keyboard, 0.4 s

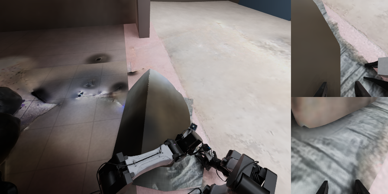R 332 834 295, -52 57 64, 77 -2 64, 38. L 235 688 321, 45 67 59, 80 -2 -60, 39. Camera 856, 0 72 69, 100 0 0

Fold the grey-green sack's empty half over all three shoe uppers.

R> a3 r7 w4 x1 L> a2 r9 s1
